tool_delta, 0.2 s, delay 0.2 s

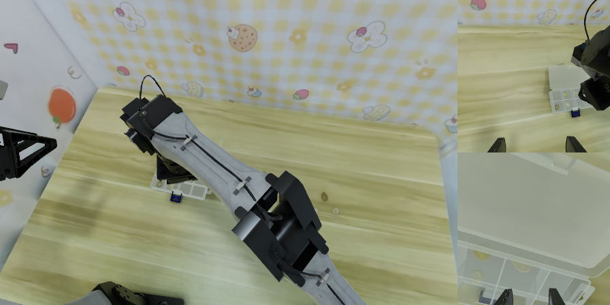R -128 577 206, 2 100 -3, 99 -2 13, 29. L -341 363 198, 40 72 57, 91 -22 -35, 49. Camera 615, -5 91 42, 100 6 0

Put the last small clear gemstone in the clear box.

R478566481502503501501 L500500500500500500499
